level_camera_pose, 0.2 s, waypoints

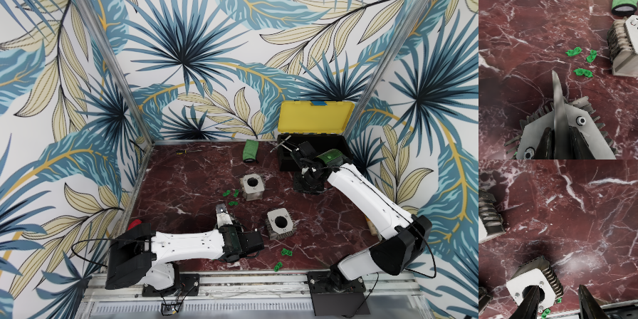R 251 667 389, 5 97 24, 99 -1 -17, 39. L -47 759 290, -18 65 74, 96 -6 28, 17. Camera 880, 1 78 62, 100 -1 0
R563667347505597524599499483039 L488690323482565574596494528017

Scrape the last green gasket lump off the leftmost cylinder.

R563667347505597524599499483040 L488693322479565573596499528000
